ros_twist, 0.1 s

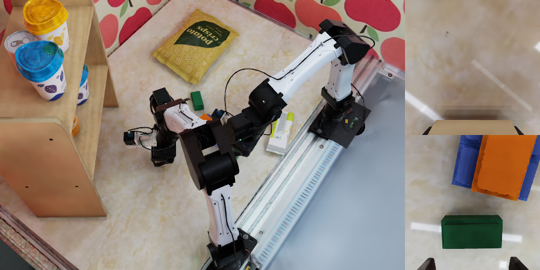R 162 5 63, 25 3 -97, 13 -99 0, 63. L 351 165 31, 25 19 -95, 63 -78 1, 63. Camera -135 607 1170, 31 -43 -85, -80 -59 1

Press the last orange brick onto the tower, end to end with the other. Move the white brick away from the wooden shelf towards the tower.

right_twist: {linear: {x: 0.000, y: 0.000, z: 0.000}, angular: {x: 0.00, y: 0.00, z: 0.00}}
right_gripper: {position: 0.064}
left_twist: {linear: {x: -0.001, y: 0.000, z: -0.007}, angular: {x: 0.00, y: 0.00, z: 0.00}}
left_gripper: {position: 0.051}
